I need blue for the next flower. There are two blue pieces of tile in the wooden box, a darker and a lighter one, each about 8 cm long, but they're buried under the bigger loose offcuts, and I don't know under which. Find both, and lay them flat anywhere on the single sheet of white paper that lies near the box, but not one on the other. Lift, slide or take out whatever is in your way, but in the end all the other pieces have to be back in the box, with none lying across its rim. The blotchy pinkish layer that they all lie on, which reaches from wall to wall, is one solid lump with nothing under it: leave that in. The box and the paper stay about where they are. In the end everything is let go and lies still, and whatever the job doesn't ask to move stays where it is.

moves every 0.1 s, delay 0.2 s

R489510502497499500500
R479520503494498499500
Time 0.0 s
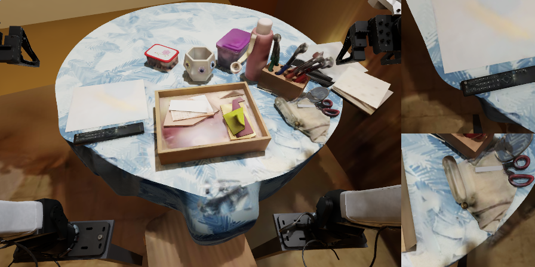C554 R587565342498588547600500503095 L409564334496588547600502505094

R470528505492498499500
R470529507493499498500
R472529509493501498500
R482521509496503498500
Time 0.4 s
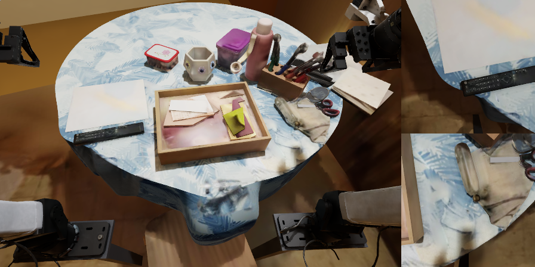C554 R579571341496592540600500509095 L409564334496588547600502505094

R482521509496503498500
R479522509495503498500
R472527509494501499500
R479522508495502499500
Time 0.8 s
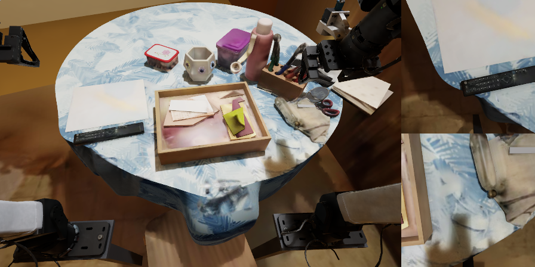C554 R571579343497594533599499511095 L409564334496588547600502505094

R479523507495502499500
R477523508495501499500
R470529508493500498500
R478524506494501498500
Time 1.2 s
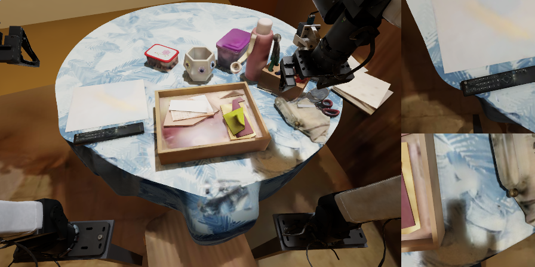C554 R564586344497596527599499512095 L409564334496588547600502505094

R478524506494501499500
R477524505494501499500
R470529506493500499500
R476524505494500499500
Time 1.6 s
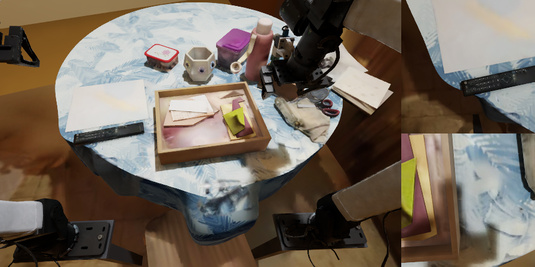C554 R555595345498598519599499515095 L409564334496588547600502505094

R476524505494500499500
R476521505494500500500
R473522505494499500500
R475519505495500501500
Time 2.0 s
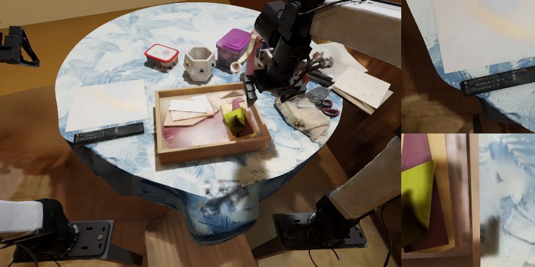C554 R547603346500599511598498517095 L409564334496588547600502505094

R481510505497500501500
R484506505
R485505504498500502500
R485506503497500502500
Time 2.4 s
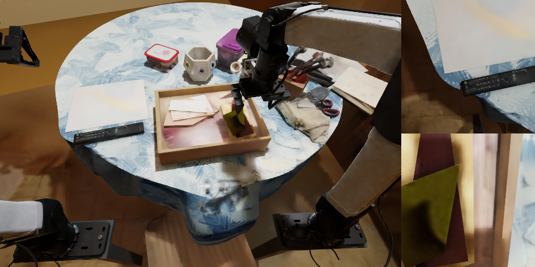C554 R542610347501600505598498519095 L409564334496588547600502505094

R486506502497500501500
R487505502
R488504501497500501500
R489504502
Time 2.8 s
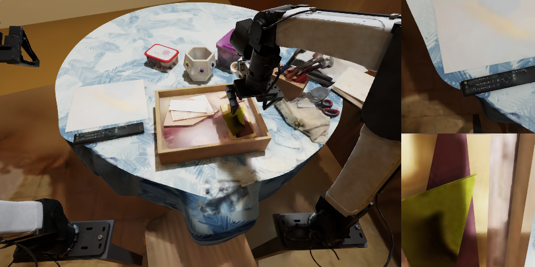C554 R538612348501600504598499520095 L409564334496588547600502505094

R489505502497500501500
R491503500
R493501499
R495499500
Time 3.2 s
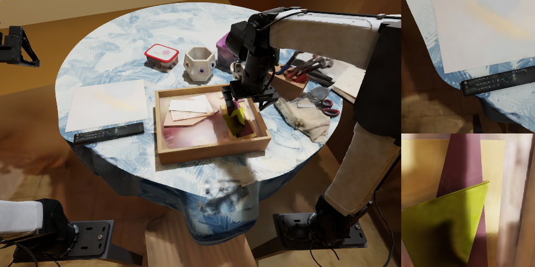C554 R536614349500600502598499520095 L409564334496588547600502505094

R495499500
R495499500
R496499500
R496499500
R496499500
R496499500
R496499500
R495499500
R496499499
R498500498
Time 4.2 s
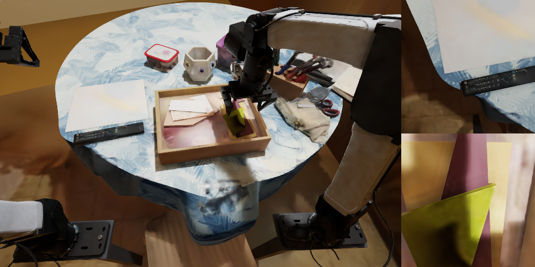C554 R535614349500600502598500520095 L409564334496588547600502505094

R499501498
R499501498
R500501498
R500501498
R500500498
R500501498
R500501498
R500501498
R500501498
R498510496
R497519494
R498519494
R499522494
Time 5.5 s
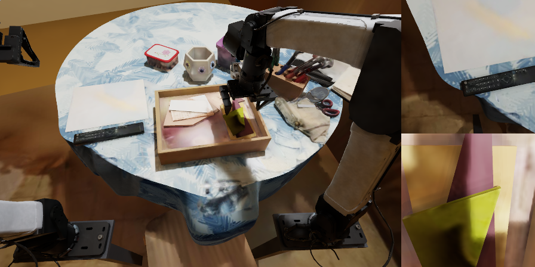C554 R534614349499600502598500520095 L409564334496588547600502505094

R499520497
R499521496
R499516496
R499515498
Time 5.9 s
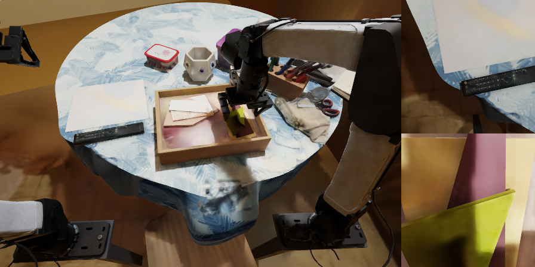C554 R534620347500600501598500520095 L409564334496588547600502505094

R499513499
R500515498
R501515497
R501513496
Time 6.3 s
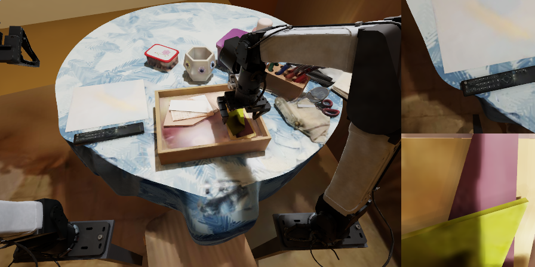C554 R533623347499600501598501520095 L409564334496588547600502505094

R501510496
R501507496
R501504498
R502502499
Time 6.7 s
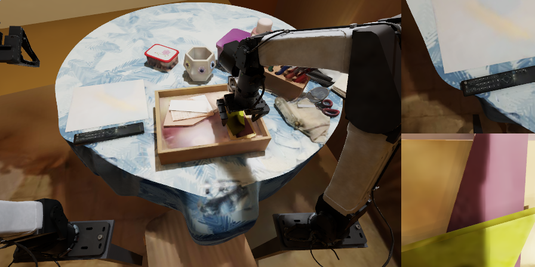C554 R533626348499600502598501520095 L409564334496588547600502505094

R502502498
hold
hold
hold
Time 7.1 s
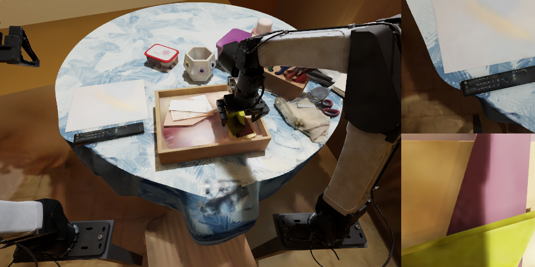C554 R533626348499600501598500520095 L409564334496588547600502505094

R501500500500500500460
R501500500500500500460
R501500500500500500460
R501500500500500500460
R501500500500500500460
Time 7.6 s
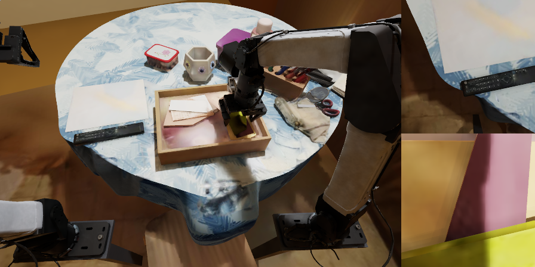C554 R533626348499600501598501520080 L409564334496588547600502505094

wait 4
R500489499 L512505504499504501500
R500477499 L523511507498507501500
R501468499 L534516511497510501500
R500462501 L536517513497510501500
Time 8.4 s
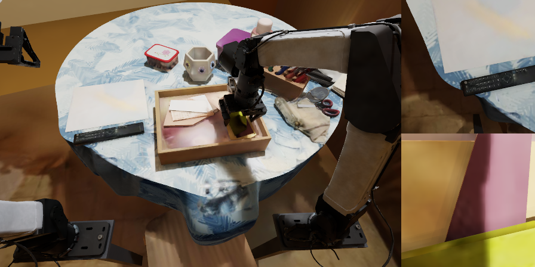C554 R533626347499600501598500520080 L410565334496588547600503503094

R501462500 L534515514498509502500
R510466496 L534516515498509502500
R519469493501499500490 L534517516498509501500
R524471490 L534517516499509501500
